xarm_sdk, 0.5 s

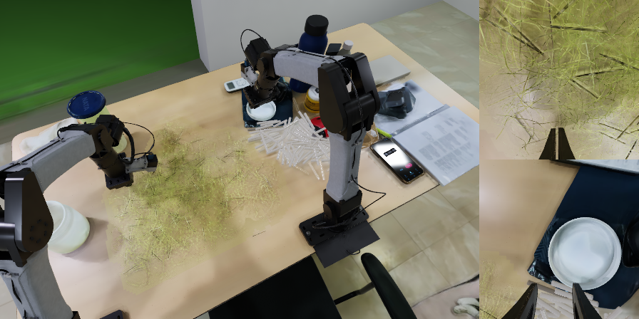R 445 -317 84, 33 4 -94, 10 -99 0, 37. L 366 163 19, -1 -1 -100, -100 4 0, 4. Camera -107 -8 742, 48 -21 -85, -42 -91 -1
right.set_servo_cartesian([444.9, -316.6, 84.0, -179.9, -19.1, 5.9])
right.set_gripper_position(339)
left.set_servo_cartesian([366.5, 162.9, 19.4, 179.7, -0.5, -92.3])
left.set_gripper_position(41)

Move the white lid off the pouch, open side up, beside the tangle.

right.set_servo_cartesian([467.8, -306.8, 67.0, -179.8, -19.3, 5.8])
right.set_gripper_position(332)
left.set_servo_cartesian([366.2, 173.7, 8.0, 179.1, 0.1, -93.9])
left.set_gripper_position(30)
